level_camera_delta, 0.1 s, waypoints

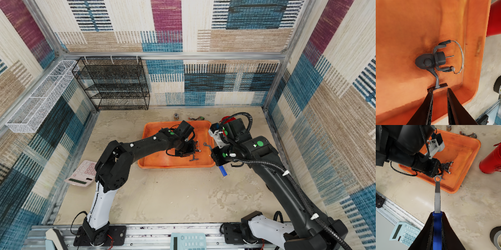R 101 634 354, -36 85 38, 87 17 45, 15. L 8 812 470, 41 89 20, 91 -41 -7, 27. Camera 869, -1 78 63, 100 1 0

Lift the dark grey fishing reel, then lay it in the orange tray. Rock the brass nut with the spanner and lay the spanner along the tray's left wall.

R443498535497511499485 L424447512505483497501
